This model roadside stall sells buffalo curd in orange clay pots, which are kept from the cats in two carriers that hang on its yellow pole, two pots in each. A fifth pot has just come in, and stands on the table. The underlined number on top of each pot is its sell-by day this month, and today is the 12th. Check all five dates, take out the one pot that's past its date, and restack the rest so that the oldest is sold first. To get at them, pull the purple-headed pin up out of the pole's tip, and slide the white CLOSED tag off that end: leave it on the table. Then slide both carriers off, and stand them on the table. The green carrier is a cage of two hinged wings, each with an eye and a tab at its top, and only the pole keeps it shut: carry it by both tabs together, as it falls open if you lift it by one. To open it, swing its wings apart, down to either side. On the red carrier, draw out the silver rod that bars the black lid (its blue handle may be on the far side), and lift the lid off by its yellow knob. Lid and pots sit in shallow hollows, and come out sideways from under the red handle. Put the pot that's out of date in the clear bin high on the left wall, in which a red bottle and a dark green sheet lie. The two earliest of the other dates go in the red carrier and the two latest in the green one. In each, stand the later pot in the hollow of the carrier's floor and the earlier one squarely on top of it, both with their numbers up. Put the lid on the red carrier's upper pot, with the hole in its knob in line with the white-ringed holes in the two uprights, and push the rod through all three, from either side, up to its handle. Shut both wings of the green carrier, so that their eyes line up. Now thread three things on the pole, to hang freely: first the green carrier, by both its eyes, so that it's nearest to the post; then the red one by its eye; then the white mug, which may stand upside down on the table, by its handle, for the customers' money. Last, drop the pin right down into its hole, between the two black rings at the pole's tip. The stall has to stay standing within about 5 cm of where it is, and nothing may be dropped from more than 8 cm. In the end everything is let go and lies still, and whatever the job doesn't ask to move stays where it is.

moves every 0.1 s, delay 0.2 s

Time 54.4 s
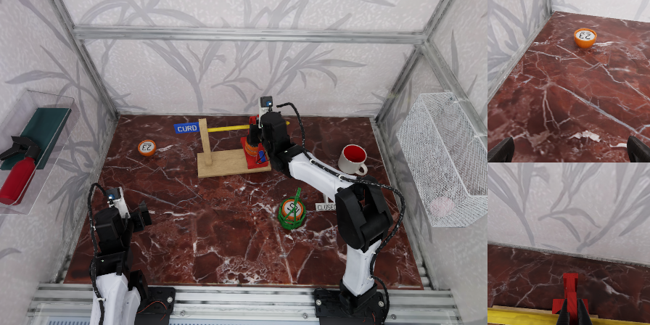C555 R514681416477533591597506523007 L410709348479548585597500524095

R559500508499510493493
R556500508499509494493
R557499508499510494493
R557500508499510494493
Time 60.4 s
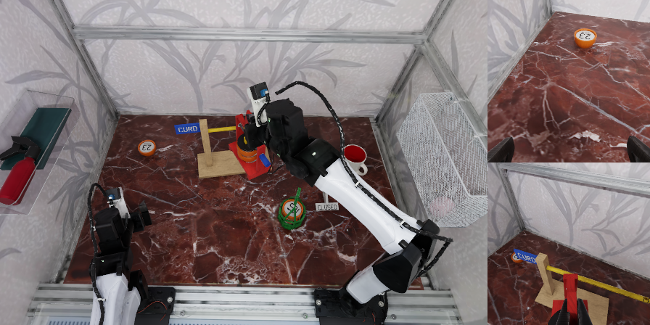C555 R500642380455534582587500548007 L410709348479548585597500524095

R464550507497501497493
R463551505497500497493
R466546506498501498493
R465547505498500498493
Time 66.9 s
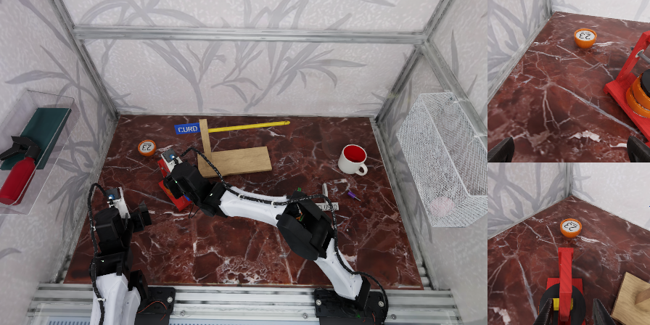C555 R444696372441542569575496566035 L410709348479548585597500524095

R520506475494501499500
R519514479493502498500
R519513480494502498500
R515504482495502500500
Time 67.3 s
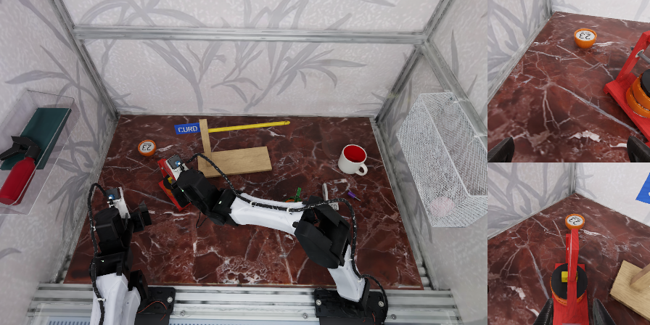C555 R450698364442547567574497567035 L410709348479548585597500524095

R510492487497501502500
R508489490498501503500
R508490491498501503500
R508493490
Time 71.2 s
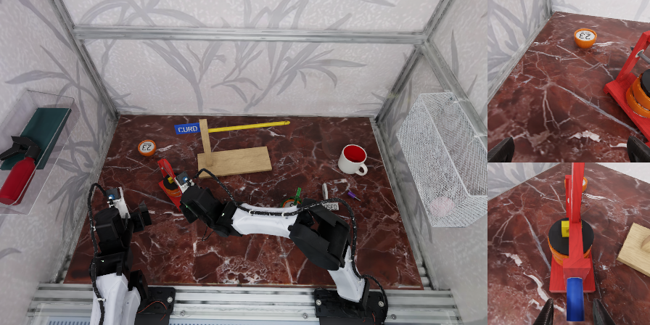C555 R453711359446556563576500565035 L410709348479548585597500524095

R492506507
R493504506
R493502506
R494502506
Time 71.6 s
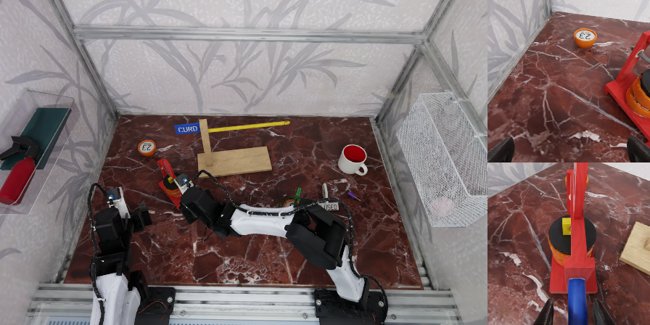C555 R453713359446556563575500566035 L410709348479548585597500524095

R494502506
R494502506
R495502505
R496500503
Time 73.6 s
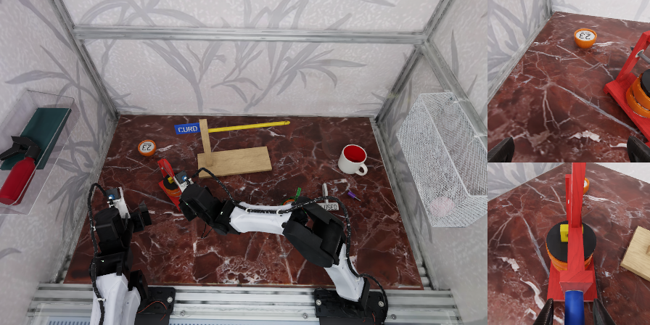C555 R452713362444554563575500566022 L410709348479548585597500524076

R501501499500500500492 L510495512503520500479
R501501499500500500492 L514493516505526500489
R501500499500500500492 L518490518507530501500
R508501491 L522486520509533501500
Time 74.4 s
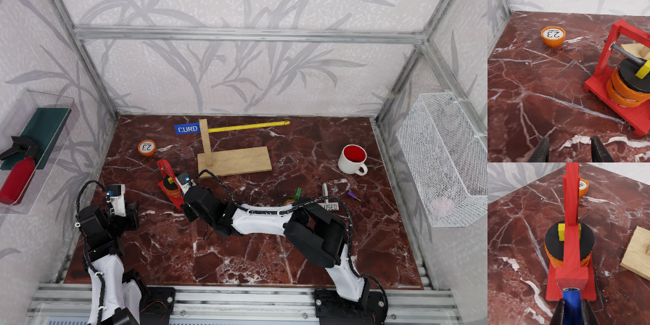C555 R454713359442552563574501567015 L412711354512547587599495489036

R535500465499502498490 L521478517513534502500
R534500466499503498490 L521482515512533501500
R534500466499503499490 L522482515512533501500
R533500467499503499490 L527488516510532500500
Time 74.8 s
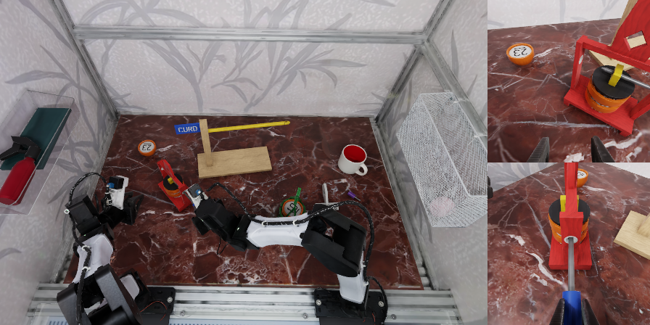C555 R464714348443553562574500567015 L416708360537542583592495461036

R532499468 L533493516508532499500
R526498474 L538499514505529498500
R522498478 L538501512503526498500
R519497482 L527500505502518497500
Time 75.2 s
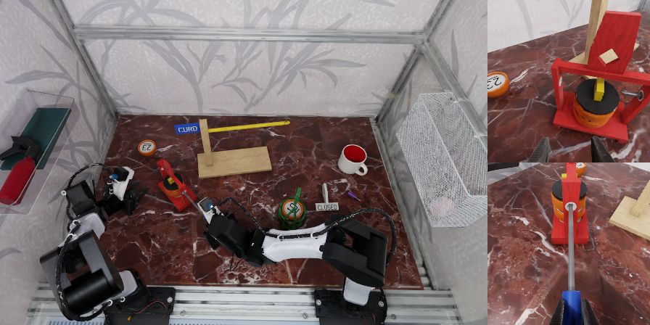C555 R473714338444554563574500567015 L422707367559537572577501437036

R519497482 L517498500501511497500
R514498481 L510497496500507497500
R508498482 L509497496500505496500
R500498483 L508497497499504496500
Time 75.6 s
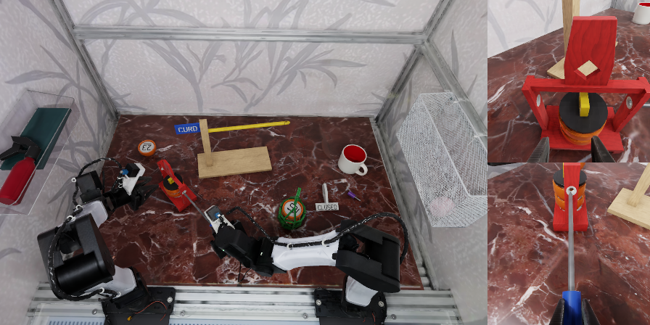C555 R477715332444555562574499568015 L427708369567536565569503428036

R497498485500503501490 L508497497499504496500
R492503481500504501490 L506498498499503497500
R486507477500504501490 L504499499499503498500
R475513484500503500490 L503500499
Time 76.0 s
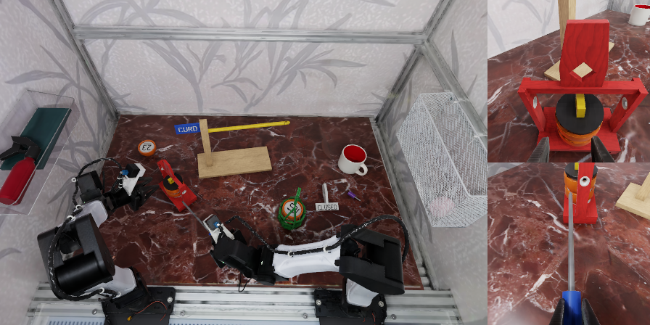C555 R475716326443555561573500568015 L428707369568535564568502427036

R467515493500502500490
R469511503
R469508513501501502490
R469505523501500503490
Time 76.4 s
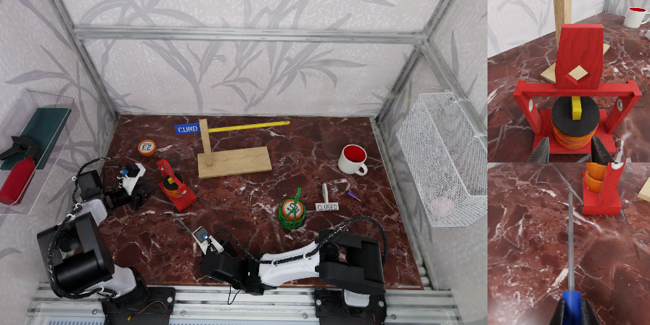C555 R466723321443558559572499570015 L429707368570534562566500425036

R465504529501498503490
R473501524501498503490
R473503521501497502490
R472504518501496502490
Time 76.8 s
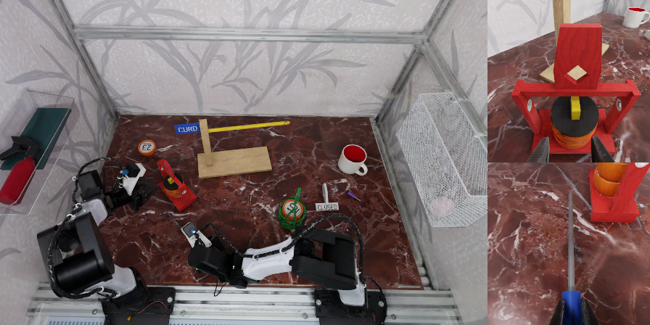C555 R458727329443557559572500570015 L429707368570534562566500425036

R470506519501496502490
R475506518500496501490
R482502513
R486503508
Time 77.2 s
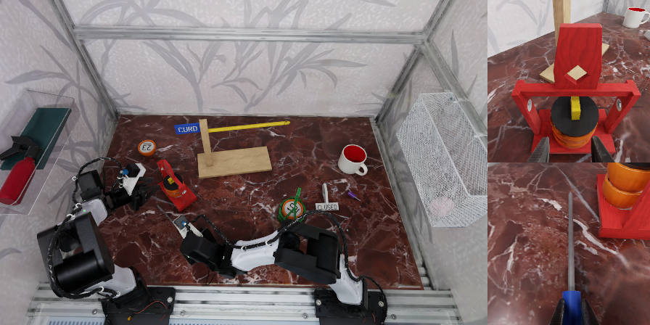C555 R451731335441557557569500572015 L429707368570534562566500425036

R490506504
R492510503
R493510504
R493506506
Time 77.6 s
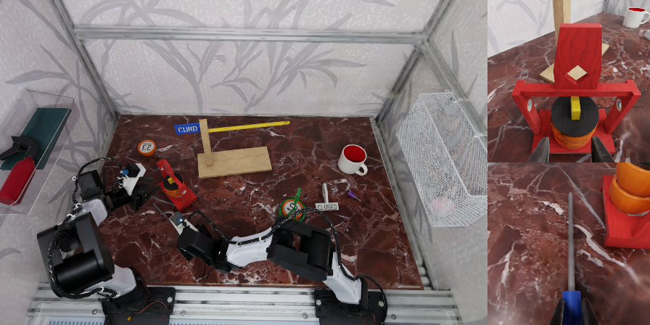C555 R449733336440558555568500574015 L429707368570534562566500425036

R492502506
R491501507502500503490
R492503506
R494502505
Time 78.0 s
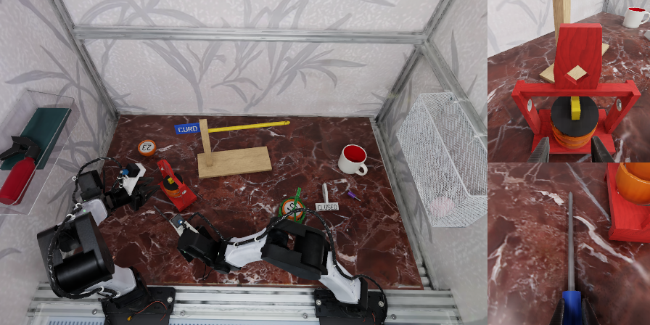C555 R448736337440558555567500574015 L429707368570534562566500425036

R496502504
R497502503
R497502503
R498502503
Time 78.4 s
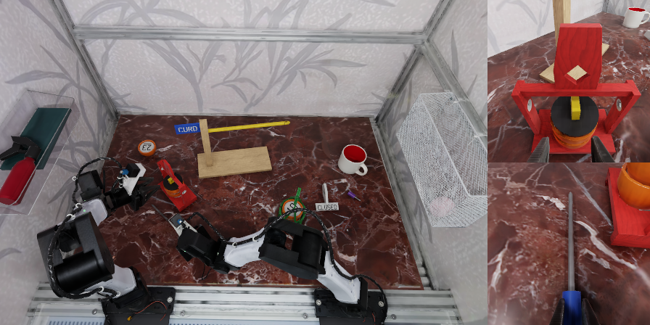C555 R447736337439556555567500574015 L429707368570534562566500425036

R498502503
R499502502
R499502501
R500502501
R501502500
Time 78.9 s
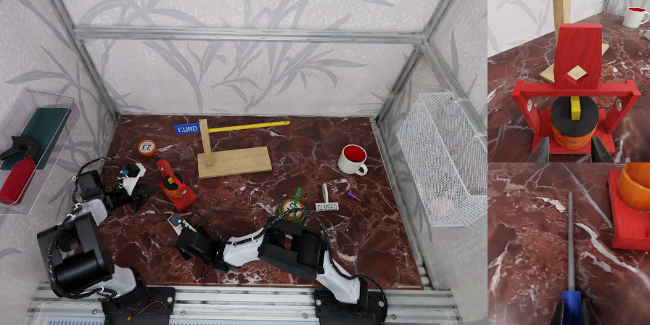C555 R446736338438556556567501574015 L429707368570534562566500425036

R502502500
R502502500
R502502500
R502502500
R502502500
R502502500
R502502500
R502502500499500499519 L509504504
R502502500499500499519 L518507508
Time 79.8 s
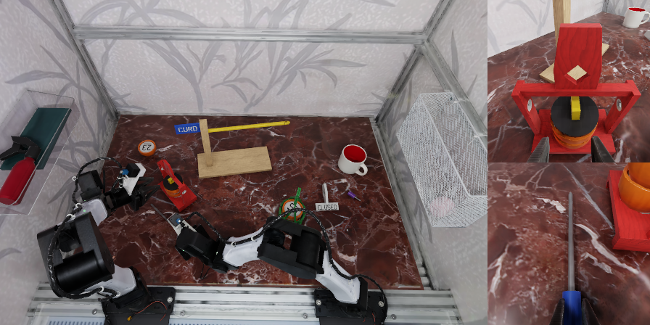C555 R446736338438556556567501574015 L429707368570534562566500425036

R501502500500500499515 L526510515
L526511521
L517512522500496498500
L509513518500495499500
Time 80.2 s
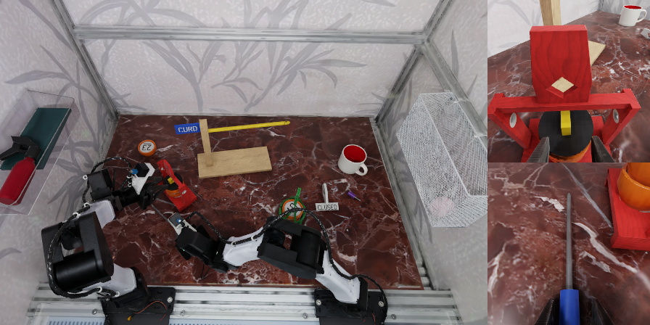C555 R446737338439556556567500574033 L437709371572535559563501422036

R502489497 L501508511500495499500
R504481496 L498502507501496499500
R505479495 L498499504
R506474495
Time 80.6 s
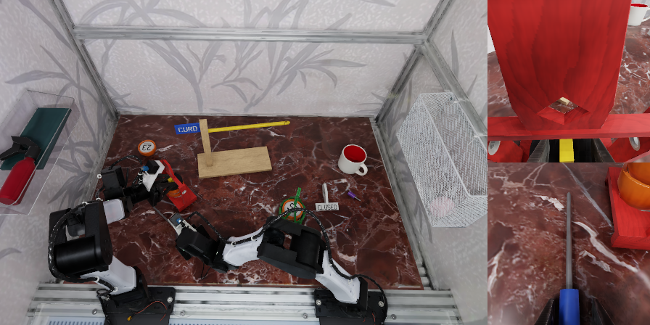C555 R446737338439557556567500574033 L440712375571534562565501424036

R505469495 L500503499
R503466496 L500504498
R502466497501500504500 L500504498
R502468497501500504500 L500502499
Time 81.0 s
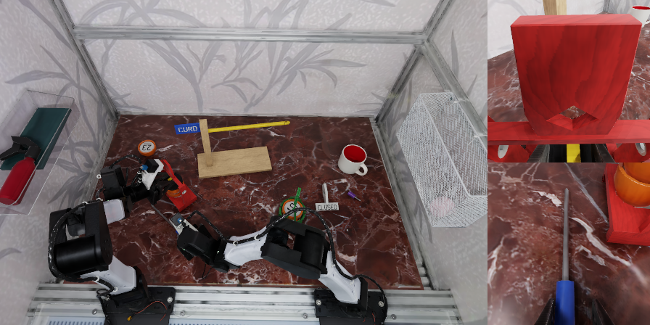C555 R448735337441559555567499574033 L440712376570533563566501425036

R502471496501500503500
R502472496501500503500
R502471496501500503500
R501472496501500504500
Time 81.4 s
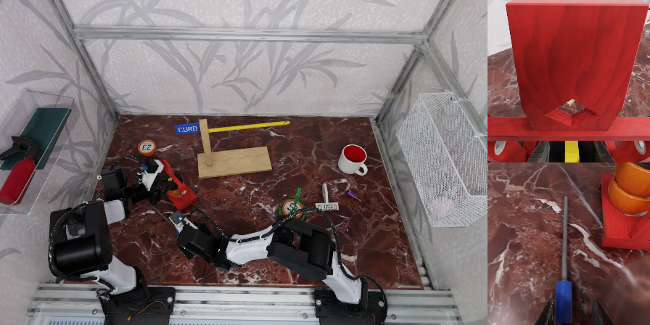C555 R449731337441559555567499574033 L440712376570534563566500425036

R500475496501500504500
R499478496501500504500
R499479496501500504500
R499479496501500504500
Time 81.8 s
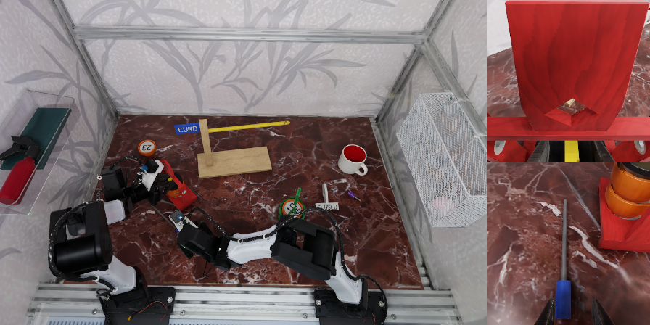C555 R450730337441559555567499574033 L440713376570534563566500425036

R499479496501500504500
R498480497501500504500
R498486498501500503500
R500495499
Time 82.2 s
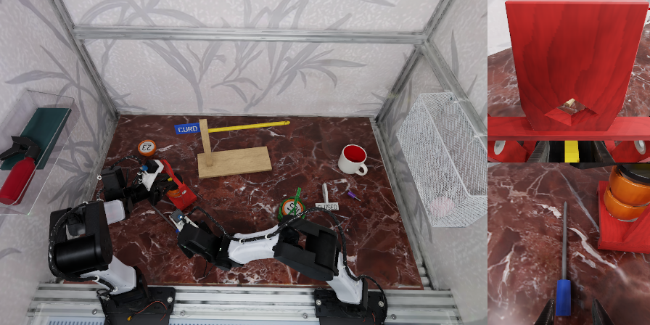C555 R449726336440557555567499574033 L440713376570534563566500425036

R501502500
R501503500
R500502500
hold
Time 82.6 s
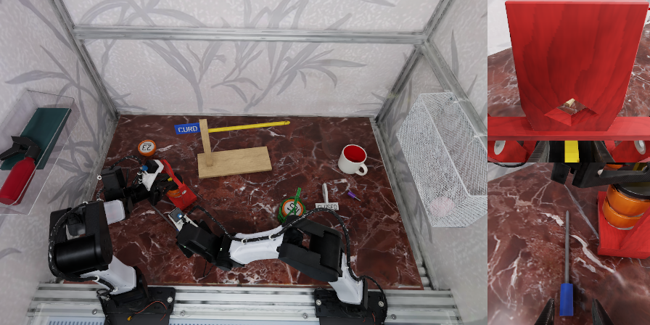C555 R449724336439556556567500574033 L440713376570534563566500425036

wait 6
R509500500500499501466 L500500500500500500464
R519498501500498501466 L500500500500500500464
R532494501501497502486 L500500500500500500487
R535483503502495505500 L500500500500500500491
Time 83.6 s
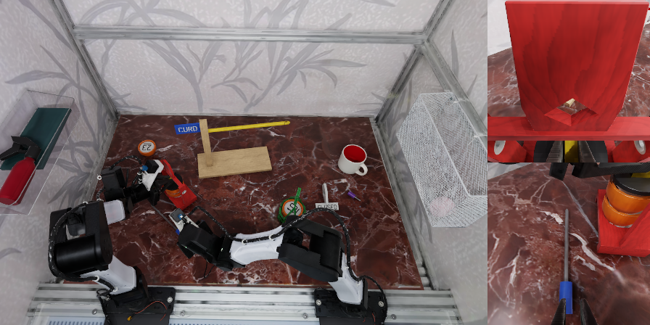C555 R453727335440558555567499574000 L440713376570534563566500425009

R530476506503494507500 L500500500500500500491
R528475507503494508500 L500500500500500500491
R529478505503492508500
R534482503503491506500
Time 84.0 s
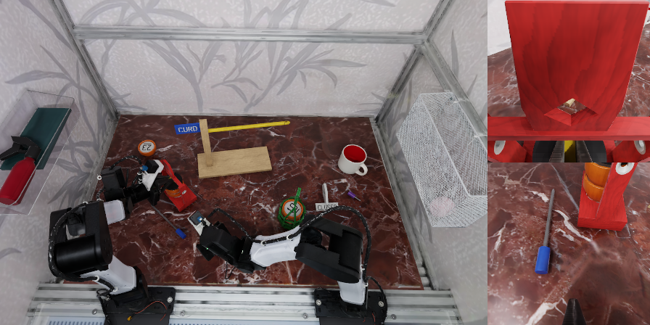C555 R466725335438557554566500575000 L440713376570534563566500425010

R521484503503493505500
R520482502503492506500 L500496500
R523483501503491506500 L500492500
R535486500503491505500 L500487500
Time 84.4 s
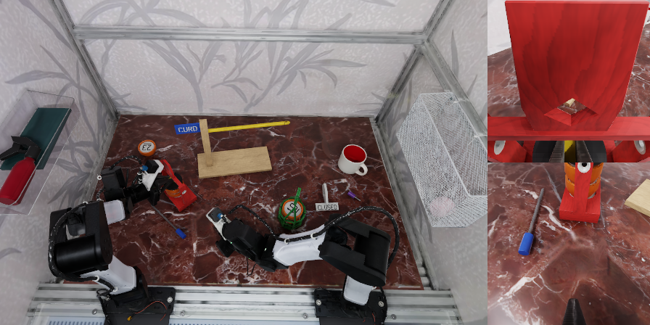C555 R477722336434554553563501578000 L440713376570534563566500425010

R523486502503493505500 L500487501
R521485500504492505500 L500488503
R524485500504491505500 L499490504
R535487499503490504500 L499491505
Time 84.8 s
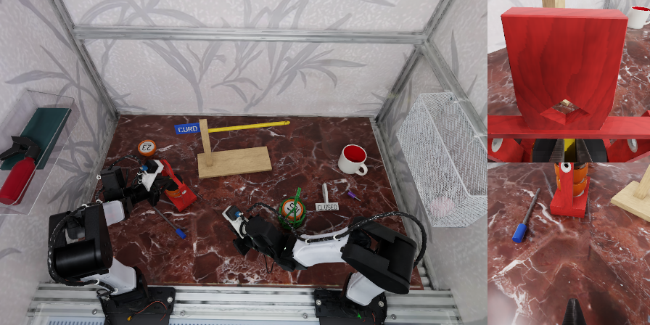C555 R488720336431552551560502580000 L440712374570535562567498425010

R524487501503492504500 L499490505
R522488498503491504500 L499490505
R526491496502490503500 L499491504
R536492495502489502500 L500493503
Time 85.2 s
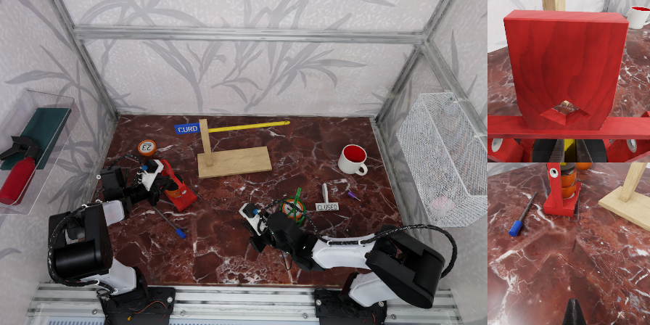C555 R499717337428548549557502582000 L440711375570535562567498425010

R525492496502491502500 L500497502
R523495493502489501500 L495497497
R528500491500488500500 L490497492
R539501492500488500500 L486496487
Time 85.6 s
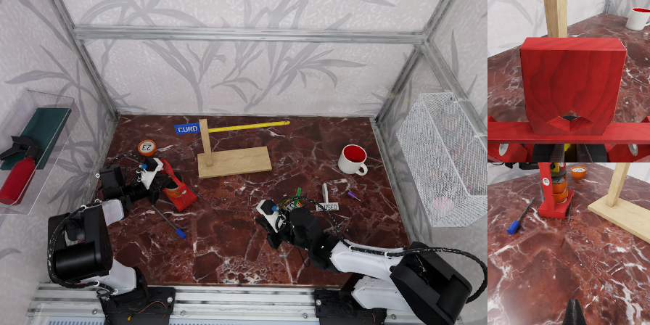C555 R509713338424543549554501584000 L440710375570534562567499425010

R526499491500489500500 L488497488
R523501486499486500500 L485496482
R526503484498485500500 L481493475499503499491
R537501488499487500500 L475490470
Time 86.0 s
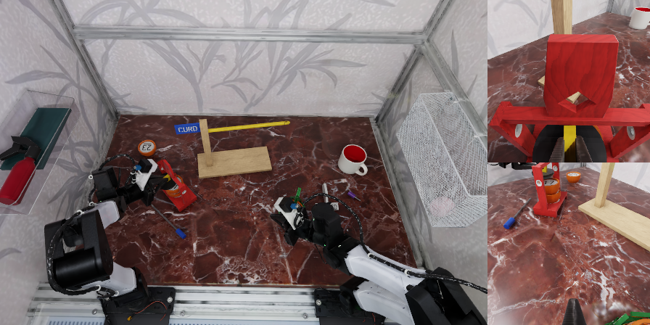C555 R521711339422541547551500586000 L435709373569535564568501427010

R524501485499487501500 L485492475500504499491
R521501481498485501500 L485499487499500497491
R524498482498484502500 L480504499498495496491
R524494488499487503500 L477503505499493496491
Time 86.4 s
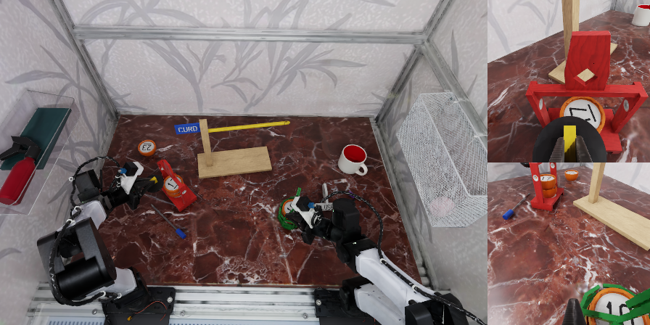C555 R532711339421541544549500587000 L427705368567536565569503428010

R518489488501486504500 L476505518499489496491
R513491484500485505500 L477508528500486496491
R514491485500487506500 L474510536500483497491
R515491490500489506500 L472512539500481498491
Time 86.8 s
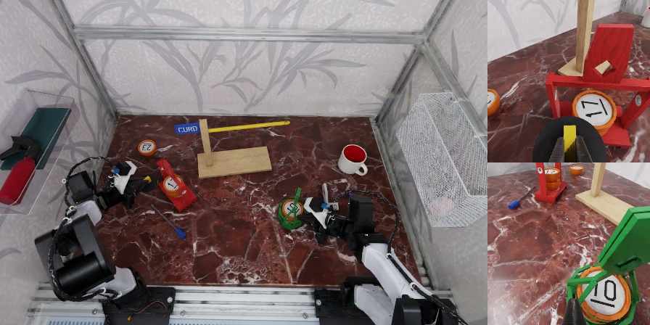C555 R542711339419542541545500589000 L419705372561535572576502435010

R514492492501489507500 L472512540500480498491
R513492494501489507500 L471510540500480499491
R508495499501491508500 L469508542501479499491
R502497504502492508500 L467505545502478500491
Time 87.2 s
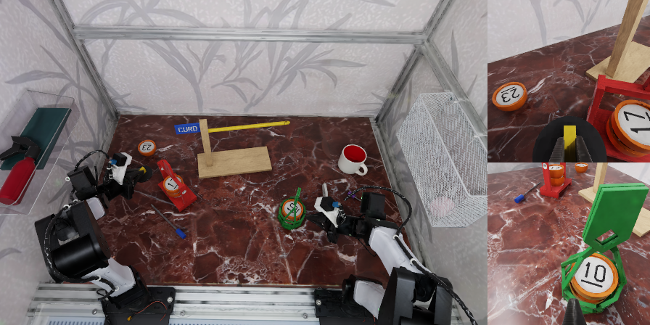C555 R550711340417543536540500592000 L413709383548535580586500449010

R500499508502494508500 L467505543503479500491
R501499514502496508500 L467506542502478500491
R503499519502497508500 L466507542502478500491
R503499520502498508500 L467507541502478500491
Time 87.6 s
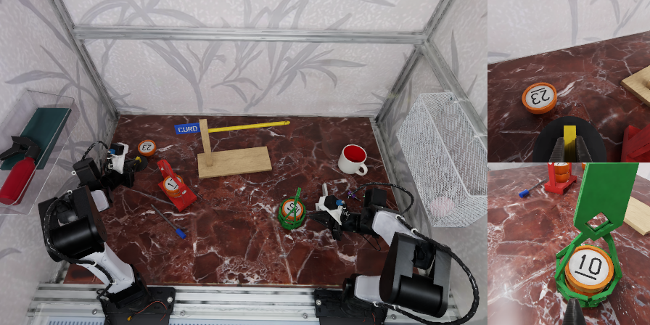C555 R552715343415542531534501594000 L405711396533535588594500465010

R501495515502499507500 L467504541502479500491
R500492507502499507500 L467501540502479499491
R499489503501499507500 L466498541502480499491
R498489501500499508500 L474500529502484500491
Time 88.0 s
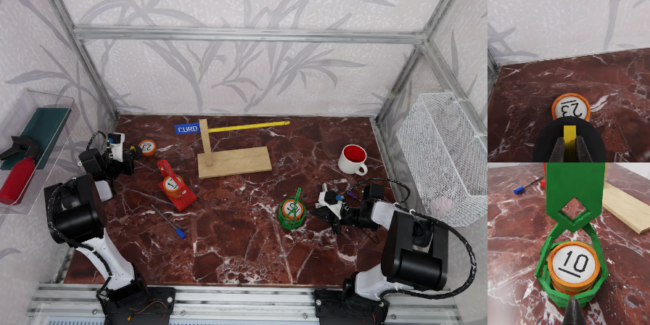C555 R553717348414542530533499594000 L397712409516534593599500483010

R498490500499500508500 L474504528500486499491
R497491499498500508500 L474509529499487499491
R498492499498500507500 L478510525499490499491
R498494499499500506500 L480521521498492498491
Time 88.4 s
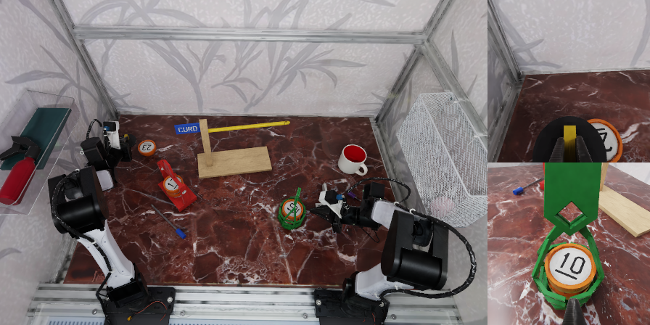C555 R553716348413539531533498595000 L390708420504531595600501496010

R499496499499500504500 L482531518497493498491
R499498499 L481539521497494498491
L480542521498495499491
L486531514499496499491
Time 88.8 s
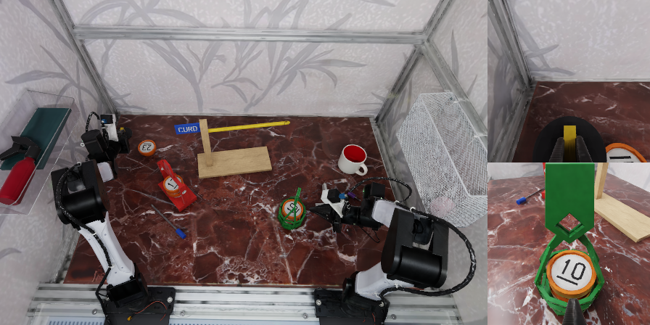C555 R552714348411535530533501595000 L385713428498532595600501502010

L486525512500496500491
L487519512502496500491
L485519514503497501491
L489519510502497500491
